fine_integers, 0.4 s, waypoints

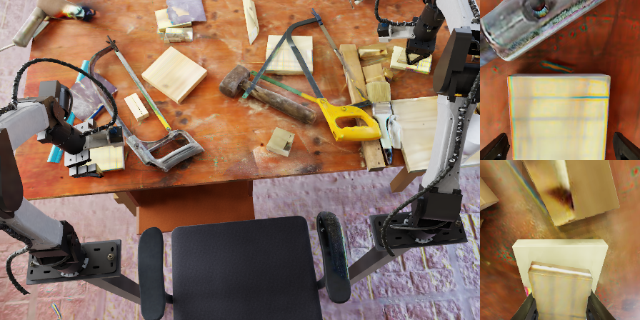R 471 -499 26, 0 0 -100, 93 -36 0, 43. L 250 349 18, 0 -29 -96, -100 -7 2, 93. Camera -223 21 983, 41 -2 -91, -9 -100 -2
47140,-49893,2618,25944,17715,-76,4270,25048,34882,1829,21324,-19867,2945,9287

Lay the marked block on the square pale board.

47097,-49860,2502,25917,17929,-193,8758,25182,34898,1932,21392,-19955,3051,3274
